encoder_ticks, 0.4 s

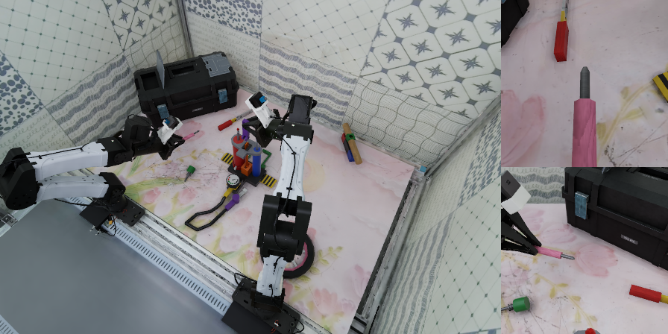R joints 21 103 96 -39 -59 -43, 363 -10 289, 2 93 -37, 100 -2 0, 12. L joints -14 47 19 -2 0 11, 285 233 128, 82 -23 -52, -34 -93 -14, 11. Camera -131 -339 964, 46 30 -84, 54 -84 0
2288,3220,3137,1609,1380,1562,12,1886,2583,2263,2023,2052,2171,11

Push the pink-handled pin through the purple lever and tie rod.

2288,3218,3127,1608,1379,1557,0,1964,2668,2371,2015,2308,2387,0
